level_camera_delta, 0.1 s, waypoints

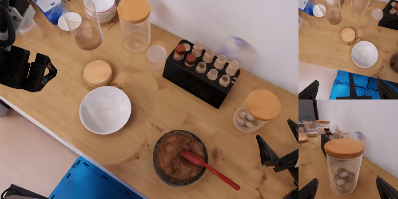R 333 612 189, -39 1 92, 92 -6 39, 92. L -232 397 256, 18 87 46, 94 -2 -34, 92. Camera 703, 0 91 42, 100 0 0

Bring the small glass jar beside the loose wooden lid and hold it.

R495515509497496508500
